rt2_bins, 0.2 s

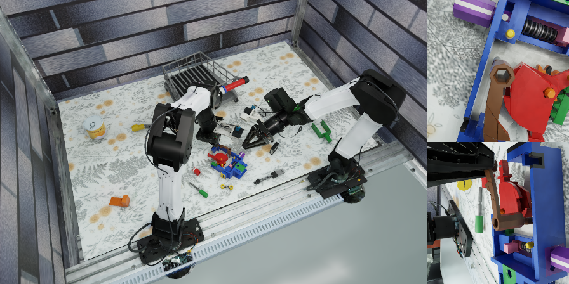R 189 -38 84, -6 89 -45, 17 -44 -88, 20. L 247 52 69, -15 -20 -97, -73 68 -3, 9. Camera -344 303 955, 55 -22 -81, -38 -92 0

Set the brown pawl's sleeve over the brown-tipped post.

0 128 128 128 128 128 128 202 128 128 128 128 128 128 242
